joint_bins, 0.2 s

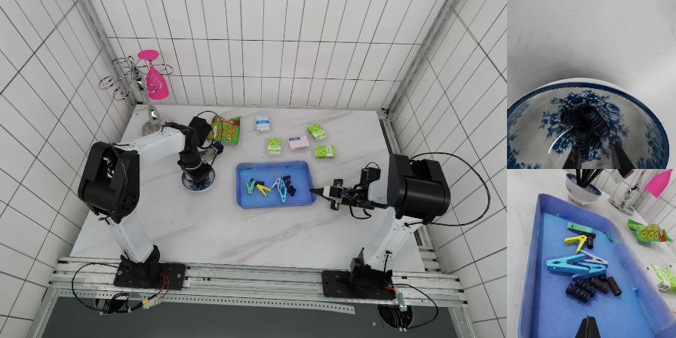R joints -11 107 32 7 -79 -95, 285 -193 52, 26 95 -18, 88 -15 46, 0. L joints -19 101 70 -54 0 21, 316 198 61, 9 -3 -100, -64 -77 -4, 24. Camera -176 -15 833, 57 3 -82, 5 -100 -1

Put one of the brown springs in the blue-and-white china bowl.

128 128 128 128 128 128 0 115 136 155 113 127 115 64
